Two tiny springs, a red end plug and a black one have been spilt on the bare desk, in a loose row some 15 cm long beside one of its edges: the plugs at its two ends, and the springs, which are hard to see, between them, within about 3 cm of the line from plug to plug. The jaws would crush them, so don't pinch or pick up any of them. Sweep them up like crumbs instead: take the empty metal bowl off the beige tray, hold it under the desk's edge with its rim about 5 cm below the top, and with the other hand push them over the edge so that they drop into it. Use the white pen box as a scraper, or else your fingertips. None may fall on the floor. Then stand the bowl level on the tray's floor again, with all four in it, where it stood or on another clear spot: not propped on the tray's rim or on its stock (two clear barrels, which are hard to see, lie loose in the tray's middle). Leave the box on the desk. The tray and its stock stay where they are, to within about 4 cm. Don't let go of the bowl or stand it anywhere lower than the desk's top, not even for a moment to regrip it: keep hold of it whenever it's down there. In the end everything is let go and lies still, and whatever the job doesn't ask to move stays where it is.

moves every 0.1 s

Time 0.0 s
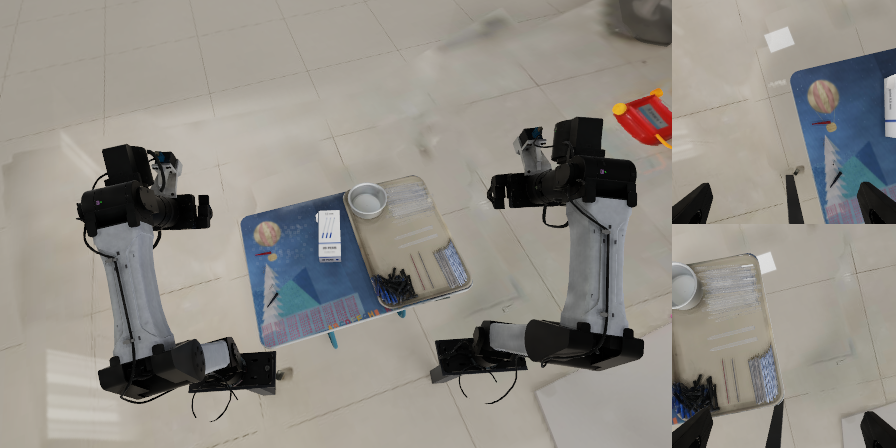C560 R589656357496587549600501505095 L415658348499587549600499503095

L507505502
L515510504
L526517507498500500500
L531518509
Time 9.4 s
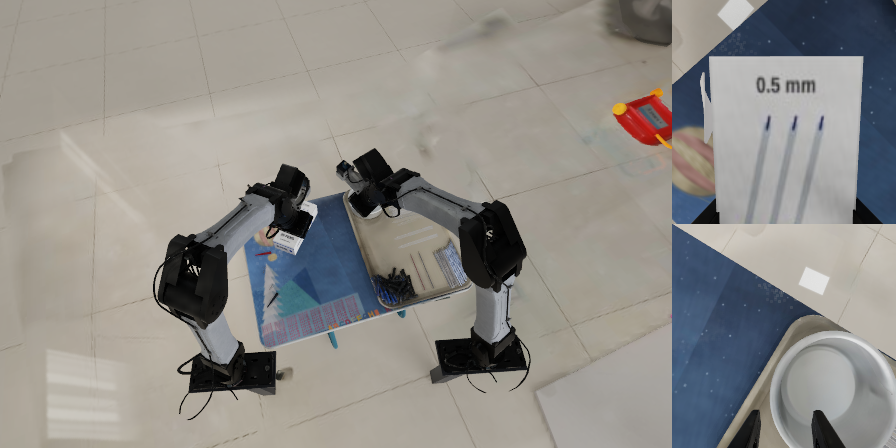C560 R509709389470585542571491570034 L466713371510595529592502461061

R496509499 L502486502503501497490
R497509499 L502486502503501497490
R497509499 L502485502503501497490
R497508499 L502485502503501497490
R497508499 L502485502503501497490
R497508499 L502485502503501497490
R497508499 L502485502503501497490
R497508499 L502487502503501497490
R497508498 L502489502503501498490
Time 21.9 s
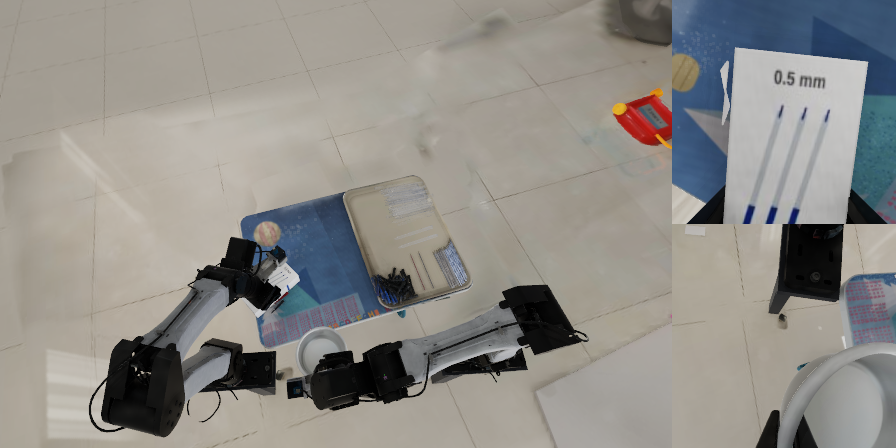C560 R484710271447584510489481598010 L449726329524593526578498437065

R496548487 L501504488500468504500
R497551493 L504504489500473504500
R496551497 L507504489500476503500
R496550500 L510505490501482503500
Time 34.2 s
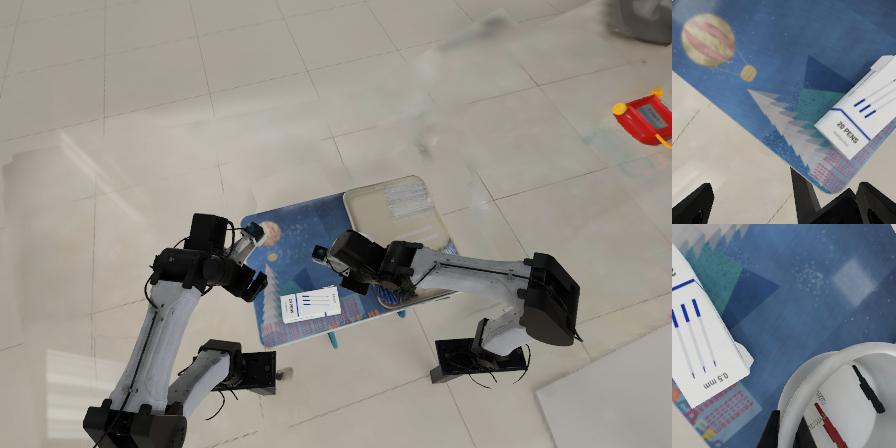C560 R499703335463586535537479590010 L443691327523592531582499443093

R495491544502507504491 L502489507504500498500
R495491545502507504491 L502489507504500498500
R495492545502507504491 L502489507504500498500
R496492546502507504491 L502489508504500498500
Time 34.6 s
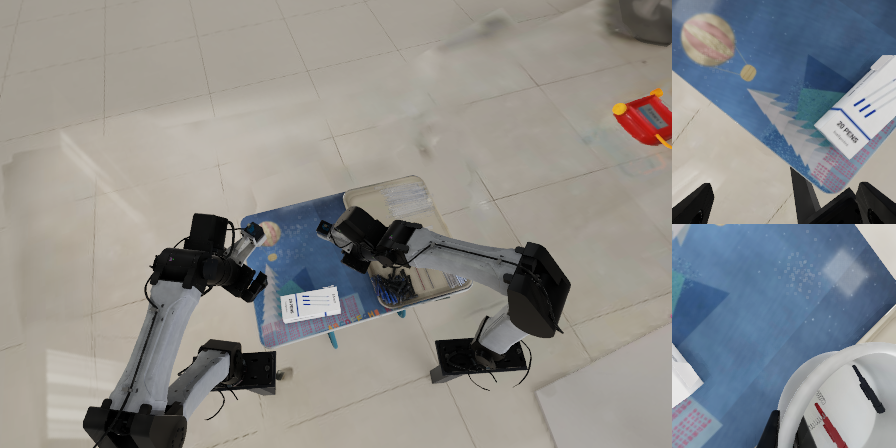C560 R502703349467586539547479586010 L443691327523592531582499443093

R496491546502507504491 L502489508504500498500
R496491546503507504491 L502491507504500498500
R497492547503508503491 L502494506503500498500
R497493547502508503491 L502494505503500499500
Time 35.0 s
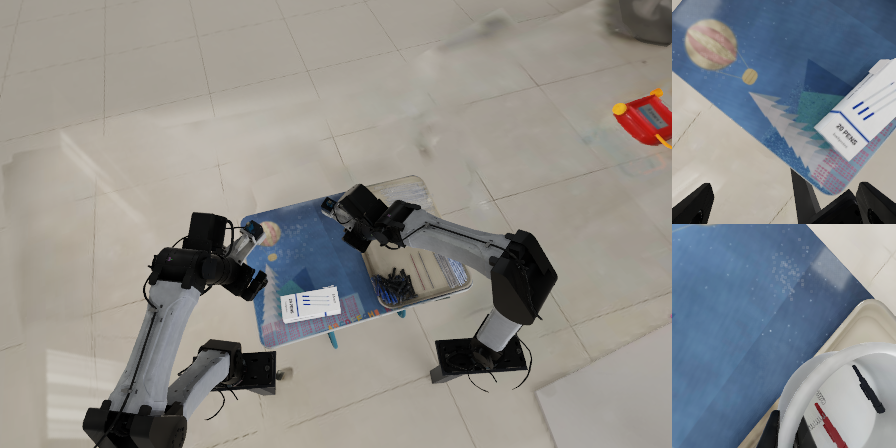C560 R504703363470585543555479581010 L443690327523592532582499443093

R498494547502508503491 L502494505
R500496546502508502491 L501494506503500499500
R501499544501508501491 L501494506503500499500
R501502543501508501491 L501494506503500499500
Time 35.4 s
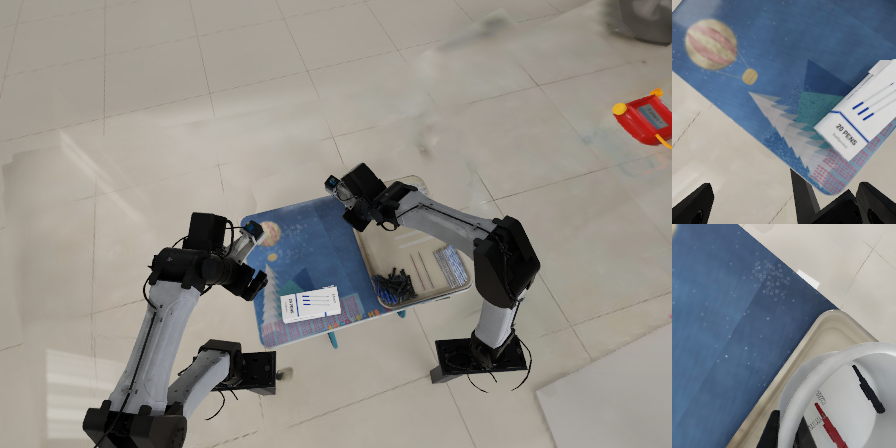C560 R505703378473584546563479575010 L443690327523592532582499443093

R500502530501505501491 L501494506503500499500
R500507524501505501491 L501495506
R499509521501504501491 L501494506503500499500
R497510523501504501491 L501494505503500499500
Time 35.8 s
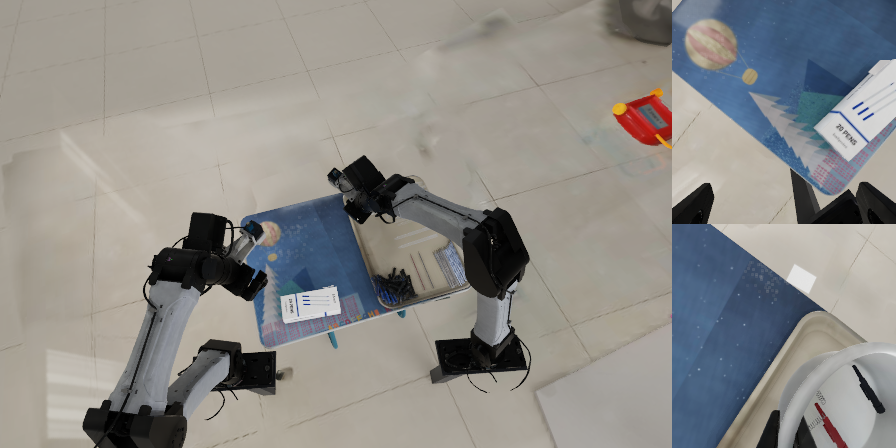C560 R508707384477586546566479572010 L443690327523592532582499443093

R496510521502503502491 L502494506503500499500
R494508517503502503491 L502494506503500499500
R492505513504501504491 L501494506
R492507510503501503491 L501494506503500499500
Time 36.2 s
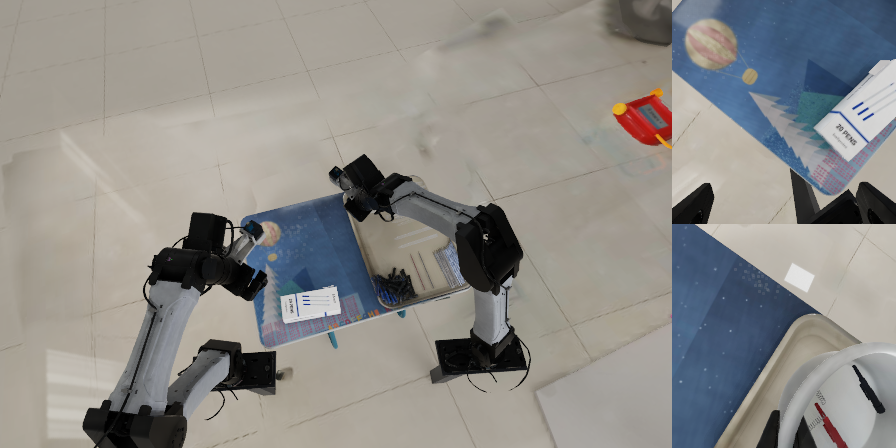C560 R508709387477585547568479570010 L443690327523592532582499443093

R494509508502501502491 L501495506
R496512506 L501494505503500499500
R496513505 L501494505503500499500
R496513505 L501495505503500499500
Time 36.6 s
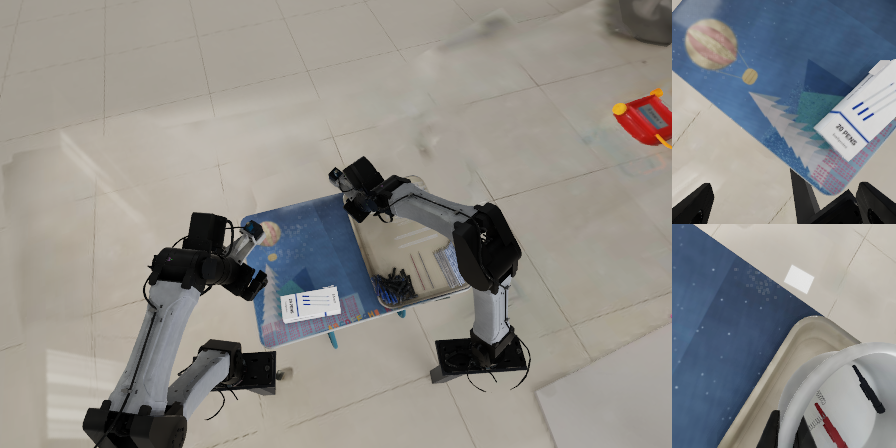C560 R507711388477585547568479570010 L443690327523592532582499443093

R496512506 L501495505
R496509505 L501495506
R496506505 L501495506
R496504505 L502495506
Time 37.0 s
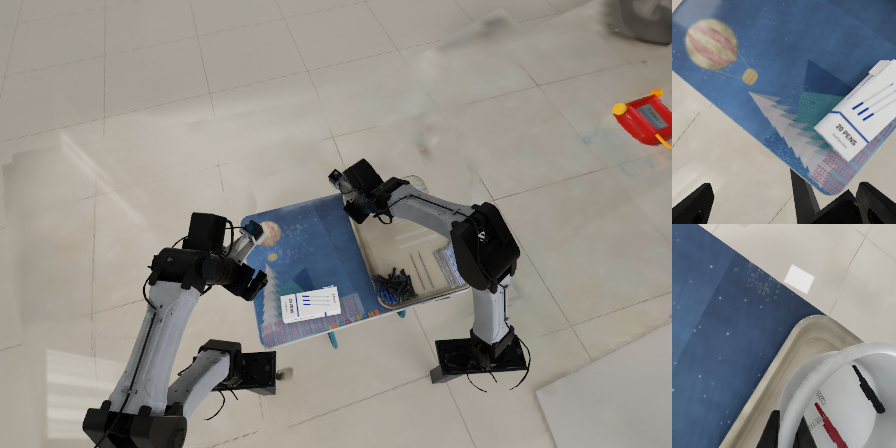C560 R507713388477585548568479570010 L443690327523592533582499443093

R496504505 L501495506
R497504505 L501495506
R497505505 L501495506
R497504504 L501495506
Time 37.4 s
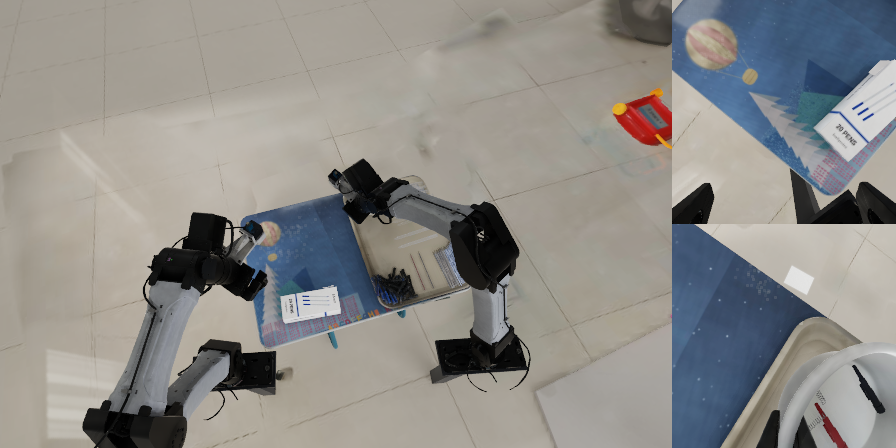C560 R507713388476585548568479570010 L443690327523592533582499443093

R498503503 L501495505
R498502503 L501495506
R498503503 L501495506
R498503503 L501495506
R498503503 L502495506
R498503503 L502495506
R498503503 L501495505
R499502502 L501495506
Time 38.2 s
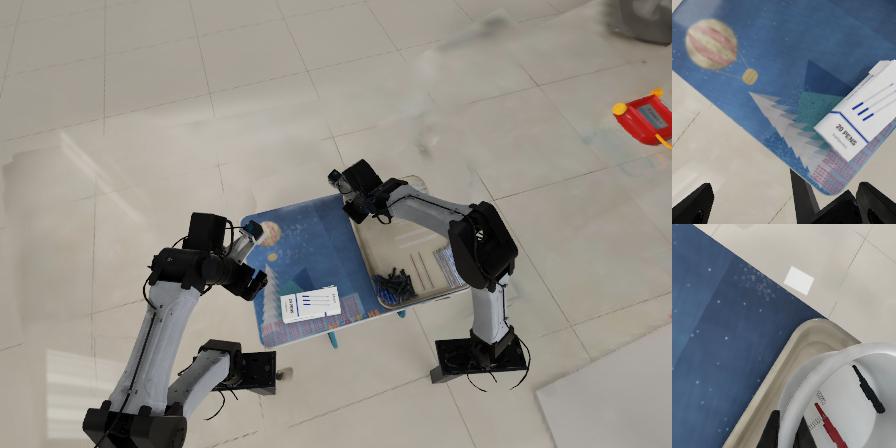C560 R507714389476584548568479570010 L443690327523592533582499443093

R499500502 L501495506
L501495505
L502495505
L501495506
R500502502 L501495506
R500504503501501500491 L501495506
R500510503502501499491 L501495505
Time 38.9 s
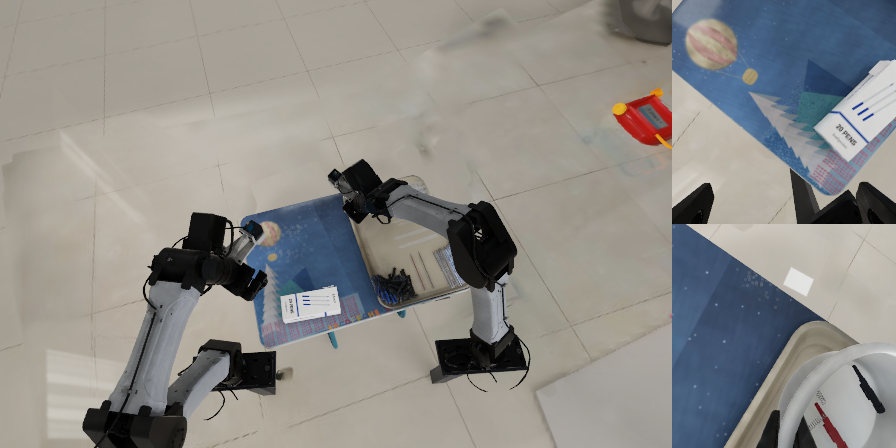C560 R506715390476584549569479570010 L443690327523592533582499443093

R501515503 L501495505
R502518502 L502495505
R502518503502501498491 L501495505
R502514503503501499491 L501495505
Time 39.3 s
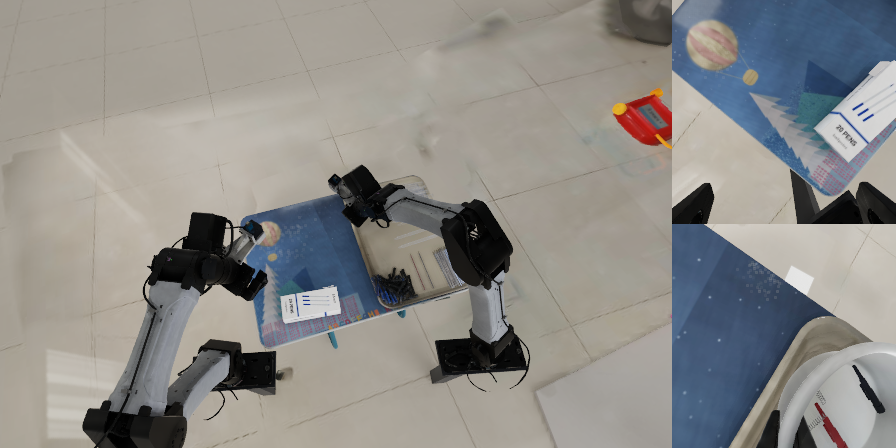C560 R506720390477584548569479570010 L443690327523592533583499443093

R502512504503501499491 L501495505
R502508503 L501496505
R501506504 L501496505
R502504503502500499508 L501496504
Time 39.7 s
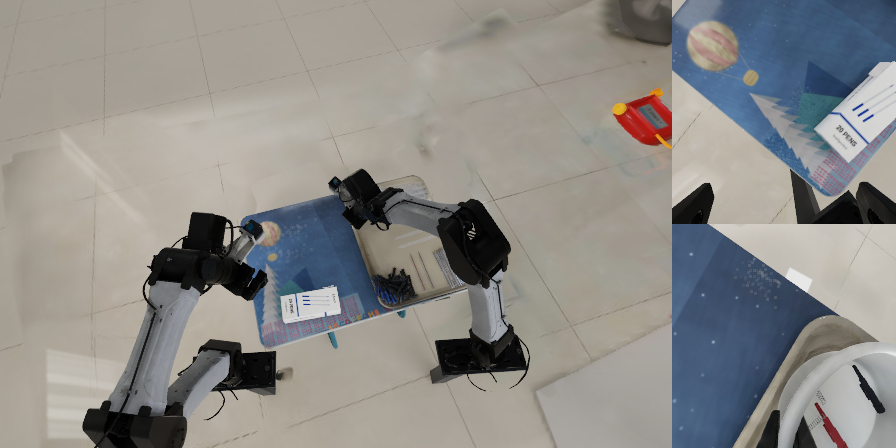C560 R506723390476583550569478569010 L443689328523591533583499443093

R503504502 L501496504
R503504500501500498514 L501496504
R503504499500500498508 L501496504
R504502499500500497511 L501496504
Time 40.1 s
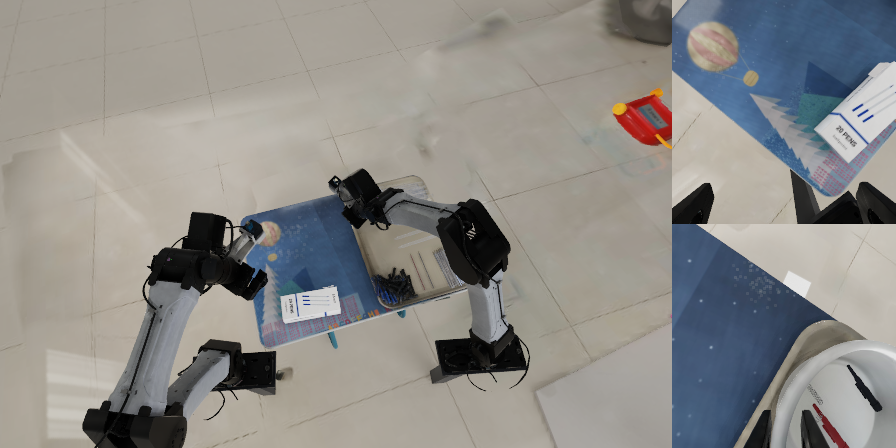C560 R506723391476583551569478569021 L443689328523591533582500443093

R504500498500500497505 L501496504
R504494498499500497507 L501498503
R504487498 L501499502
R504476498
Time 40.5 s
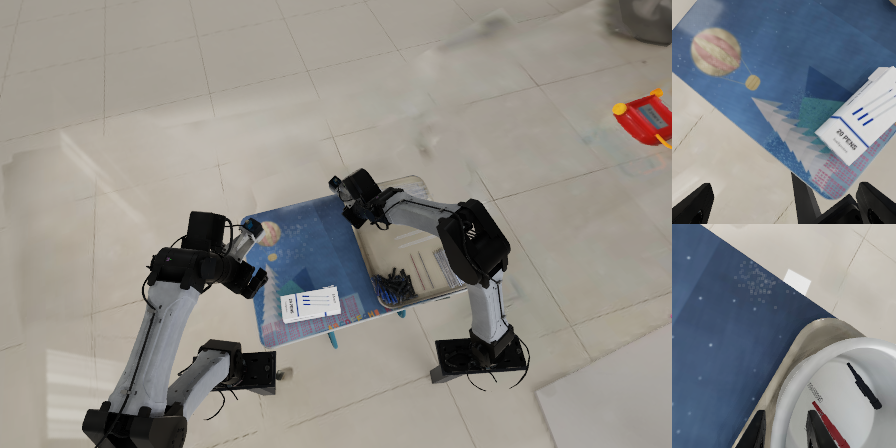C560 R506722391476583550569478569027 L444688329524591535582500443093

R503465499
R507456497
R511450495
R519447491501500499507
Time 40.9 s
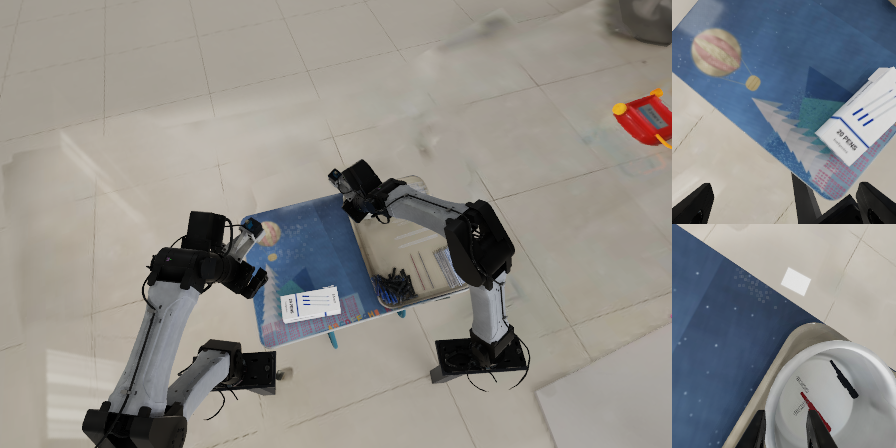C560 R507714391477583550569478569029 L444688329524591535582500443093

R524448489501499499507
R530453485501499498510
R533458482500498498507
R535465479499498497510
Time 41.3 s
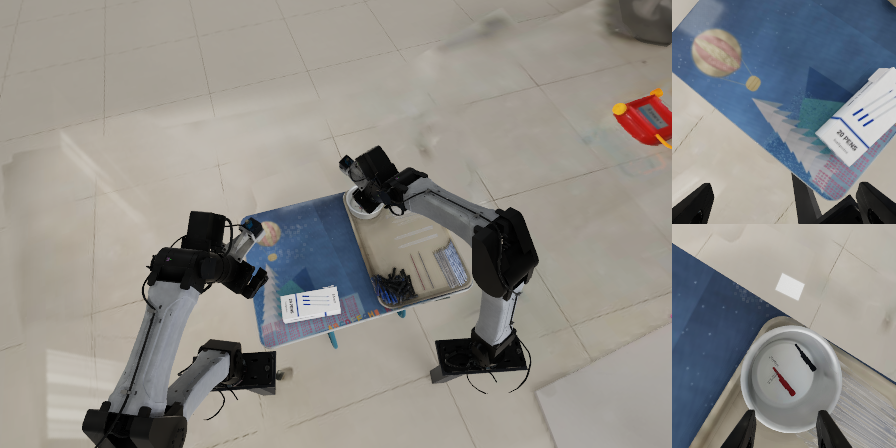C560 R515699390477581554571476566041 L444688329524591535582500443093

R536471476497498497507
R531478477497497497507
R526483478496496497500
R516490482497496498500
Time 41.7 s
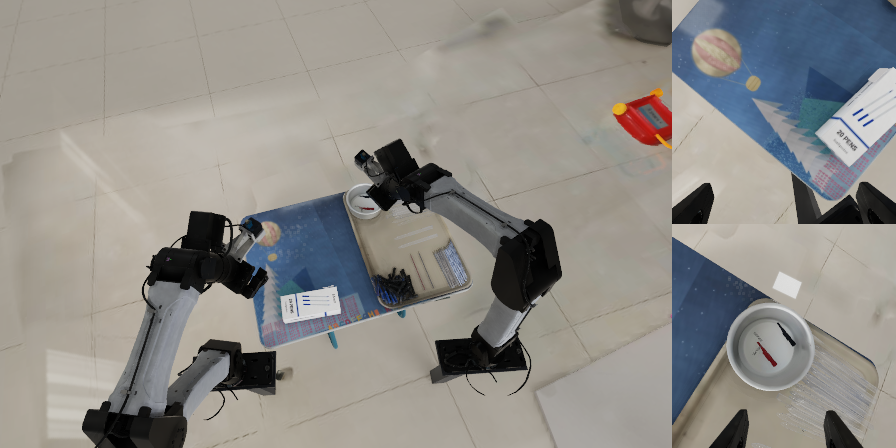C560 R524692387478581554571476566049 L444688329524591535583500444093

R509495485497496498500
R504498487497497498500
R503498488497497498500
R503497489498497499500
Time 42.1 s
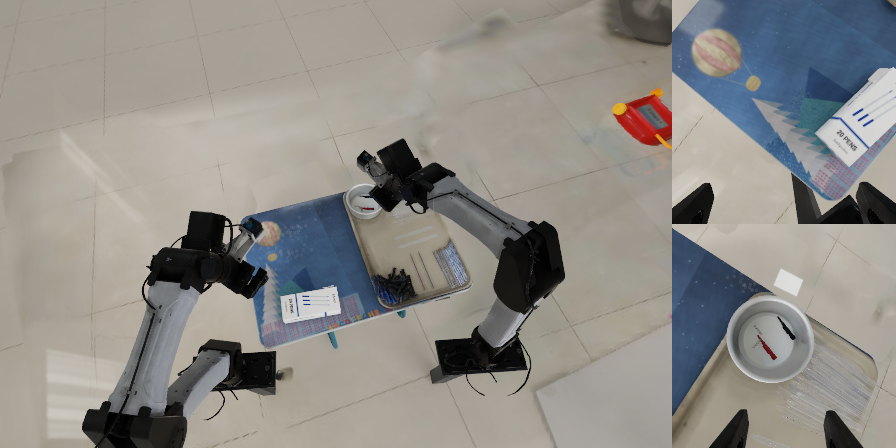C560 R525692386479582552571476567049 L444688329524591535583500444093

R502496490498497499500
R502496490499497499500
R502496491
R502496491
R502495491
R502495491
R502495491
R502495491
R502495491
R502496491
R501497493
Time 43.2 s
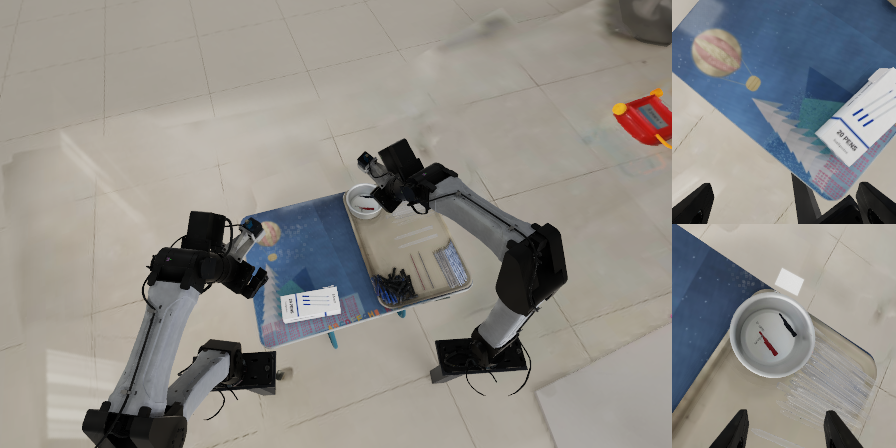C560 R526691384478583552569476568049 L444688329524591535583500444093

R501499496
R500501497
R500501498
R500501498
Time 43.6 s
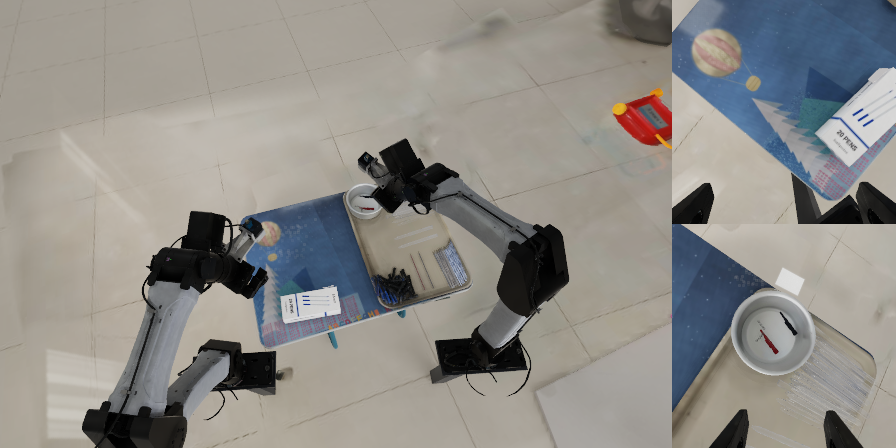C560 R526691384478583552569476568049 L444688329524591535583500444093

hold
R499501498
R499501498
R499501498
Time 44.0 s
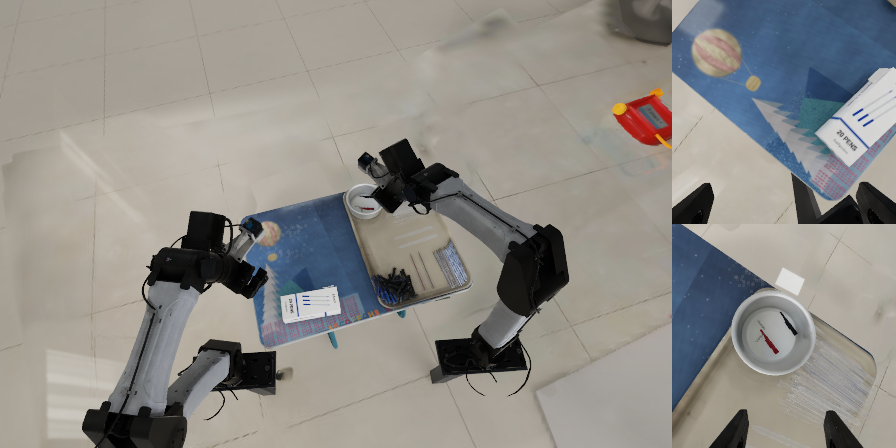C560 R526691384478583552569476568049 L444688329524591535583500444093

hold
hold
hold
hold
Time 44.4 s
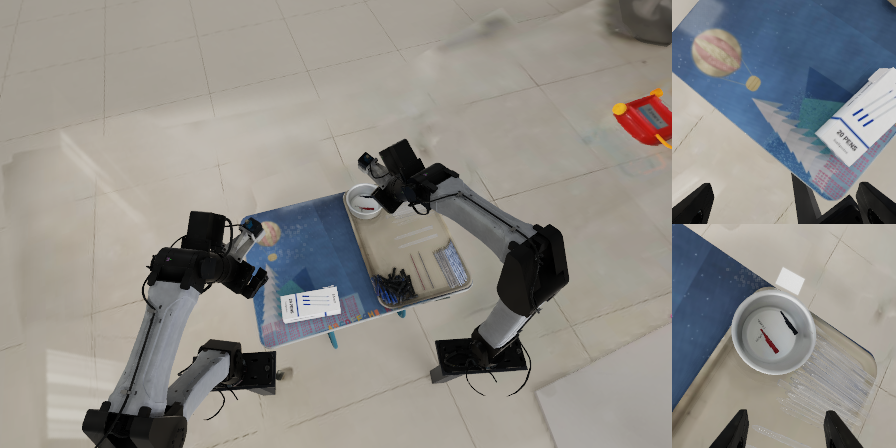C560 R526691384478583551569476568049 L444688329524591535583500444093

hold
hold
hold
hold
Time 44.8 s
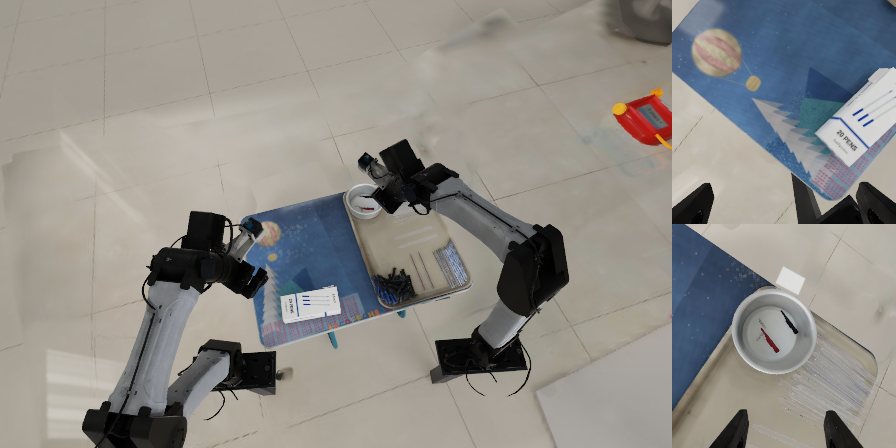C560 R526691383478583551569476568049 L444688329524591535583500444093

done
